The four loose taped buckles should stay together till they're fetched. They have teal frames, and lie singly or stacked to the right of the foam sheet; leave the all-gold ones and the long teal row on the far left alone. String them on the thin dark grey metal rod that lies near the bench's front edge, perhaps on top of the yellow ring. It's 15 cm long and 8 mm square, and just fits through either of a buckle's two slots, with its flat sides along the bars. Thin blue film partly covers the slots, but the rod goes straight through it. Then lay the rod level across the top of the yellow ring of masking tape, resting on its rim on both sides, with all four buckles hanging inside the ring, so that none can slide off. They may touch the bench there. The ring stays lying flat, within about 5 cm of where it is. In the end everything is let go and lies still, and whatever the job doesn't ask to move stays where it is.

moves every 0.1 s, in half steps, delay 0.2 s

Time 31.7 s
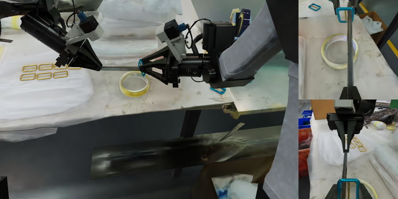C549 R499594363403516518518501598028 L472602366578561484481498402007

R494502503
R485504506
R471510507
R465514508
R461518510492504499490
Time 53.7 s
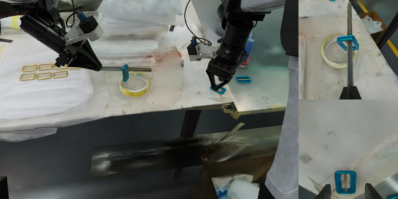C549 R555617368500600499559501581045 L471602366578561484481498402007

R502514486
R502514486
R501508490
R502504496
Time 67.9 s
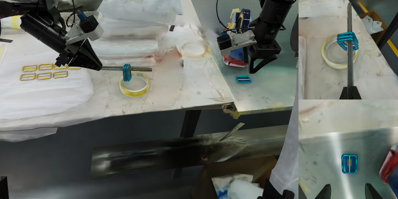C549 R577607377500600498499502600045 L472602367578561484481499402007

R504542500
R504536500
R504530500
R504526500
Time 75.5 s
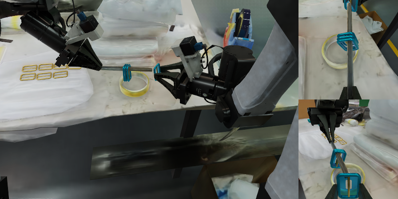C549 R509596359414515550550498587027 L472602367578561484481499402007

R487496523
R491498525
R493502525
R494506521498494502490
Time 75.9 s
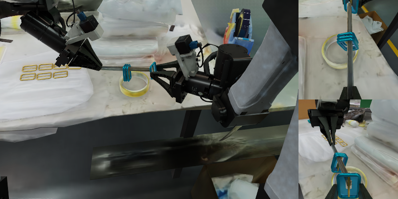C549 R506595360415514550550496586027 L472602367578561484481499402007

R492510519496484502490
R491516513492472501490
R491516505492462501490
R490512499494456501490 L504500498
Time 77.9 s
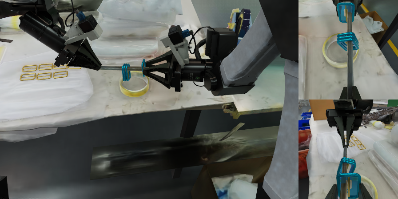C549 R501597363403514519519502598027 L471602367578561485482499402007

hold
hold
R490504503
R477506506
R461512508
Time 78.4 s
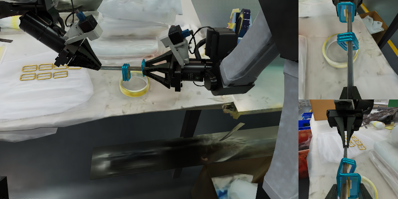C549 R500596363403513518519501598028 L471602367578561485482499402007

R453516511494502497490
R463516510492504497490
R475514509494506497490
R489510507494506499490
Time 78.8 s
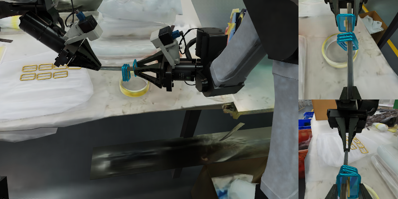C549 R493598364402513516516500599028 L471602367578561484481499402007

R495508506494506499490
R499506506496506500519
R500504504496504498519
R500506504496504498516
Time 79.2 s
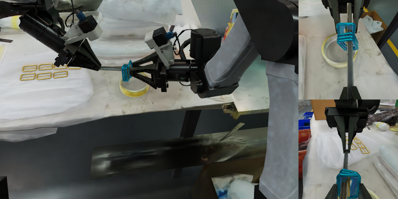C549 R492598364402513517517500599029 L471602367578561484481499402007

R502504504496506498500
R501502506
R502502504
R522498498
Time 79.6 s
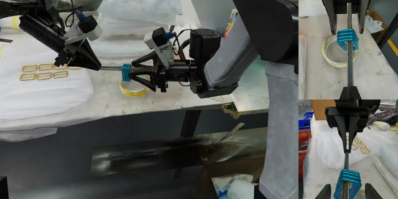C549 R492599364402514517517501598045 L471602367578561484481499402007

R545494491
R580484483498504498500
R609468478502506496500
R613446476507522487500 L502500496500492502493
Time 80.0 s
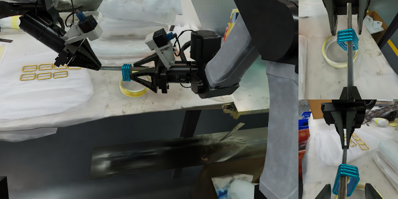C549 R496602364403518519521508597045 L471602367578561485481499402007

R605438475513534475500 L505500492500484502493
R585444481511540469500 L509494477495472506493
R571456494512542467500 L513476469493462507493
R554476500507536473500 L516462467493452509493
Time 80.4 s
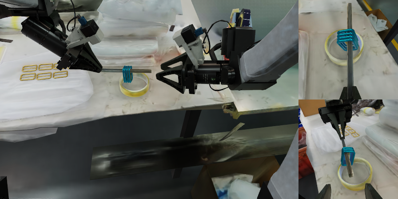C549 R513594360410528533537511592045 L471606367578562490488500401007

R544490501502530478500 L516466464487444509493
R532498501502520486500 L512480459481438510493
R524502499501512492500 L509490457477436512493
R517502496502508496500 L504496462477438512493
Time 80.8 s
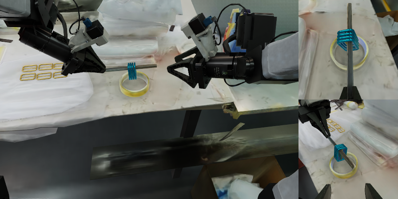C549 R518590360419537545550504586045 L475602365576564510508506400007

R513500493 L499498470481442512493
R511498493 L492500477485452510493
R511494493 L488502483487460511493
R509492495 L485502490493472509493
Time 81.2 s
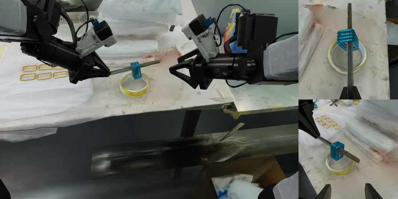C549 R520592360422540548554504584045 L478601359569568526535500406007

R504494496 L487498495497482508493
L486496497501490506493
L488494497503494506493
L490494497505494507493
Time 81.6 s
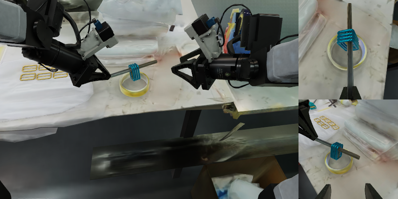C549 R521591360422539549554502584045 L478602359565570529544496410007

L490494497505496507493
L492494497503496506493
L494496497
L496500498
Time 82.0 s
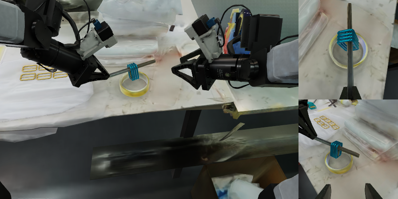C549 R521591360422539549555502584045 L477601358564571531546498411007

L498504496
L500504496
hold
hold
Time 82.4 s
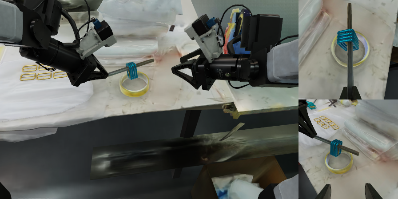C549 R521591360422539549555502584045 L476601358562572532547499411007

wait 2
L502508500
L502516502500500498493
L502528502
L502538502
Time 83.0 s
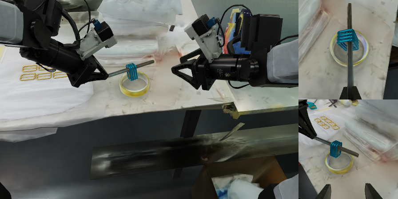C549 R521591360422539549554502584045 L476602358562572532546499411007

L502550500
L502556496
L500554496494502499493
L502548496
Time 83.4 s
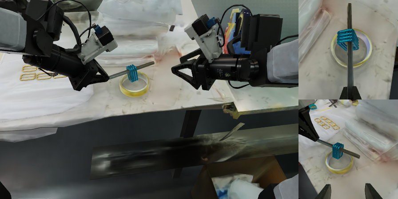C549 R521591360422539549554502584045 L477605359562571534547501412007

L502540498
L502536496
L500528496
L500524496
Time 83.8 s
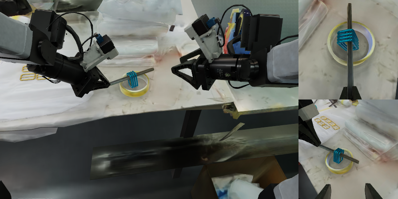C549 R521591360422539549554502584045 L477610359562571533547501412007

L500522496
L500522496
L500520496
L500520496
L500516496
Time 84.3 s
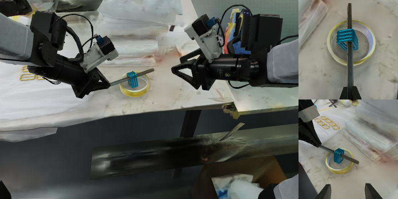C549 R521591360422539549554502584045 L477611359562571533547501412007

L500508498
hold
hold
hold
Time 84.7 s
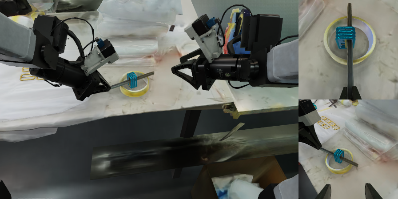C549 R521591360422539549554502584045 L477613358563571532546499411007

L500502500500500500519
L500502500500500500519
L498502500500500500514
hold
hold
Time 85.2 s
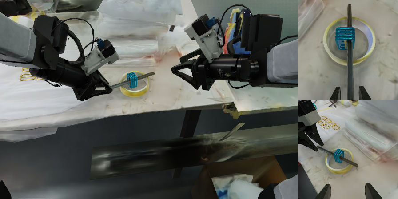C549 R521591360422539549554502584045 L477613358563571532546499411025

hold
L492490495
L483478492
L473454487
L467424492506498499500
L472404503512500497500
L477398512516500498500
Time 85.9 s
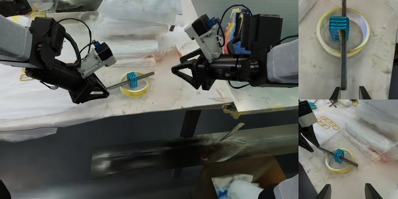C549 R521591360422539549554502584045 L474613354563573527546493411025

L484410518518502498500
L488422519516500500500
L492442519514500500500
L494454519514500500500
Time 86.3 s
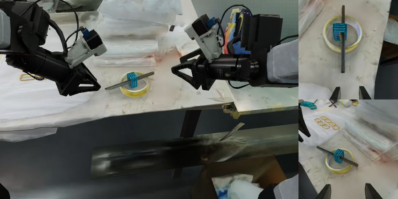C549 R521591360422539549554502584045 L471602352563573527546494411025

L494460519512500499500
L496462518512500499500
L496462520512498499500
L496462520512498499500
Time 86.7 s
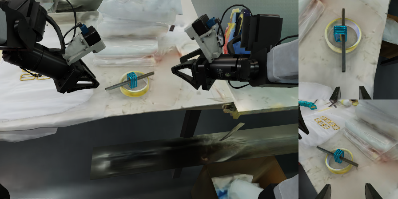C549 R521591360422539549554502584045 L471601352563573527545494411025

L496468516510498499500
L497480510
L500494502
hold
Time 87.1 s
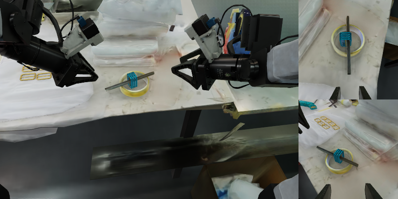C549 R521591360422539549554502584045 L470597355563571532546499411025

hold
hold
hold
hold
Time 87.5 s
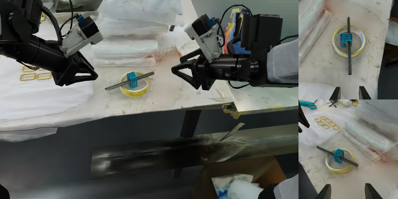C549 R521591360422539549554502584045 L470597355563571532546499411025

hold
hold
hold
hold
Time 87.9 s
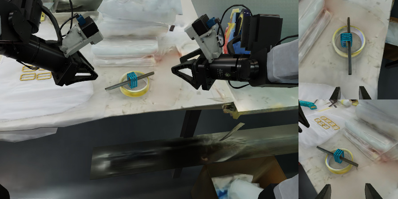C549 R521591360422539549554502584045 L470596355563571532546499411025

hold
hold
hold
hold
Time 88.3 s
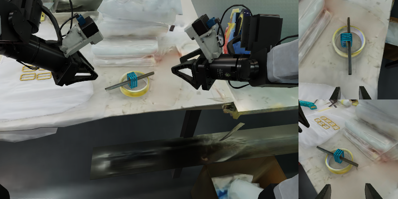C549 R521591360422539549554502584045 L470596355563571532546499411025

done
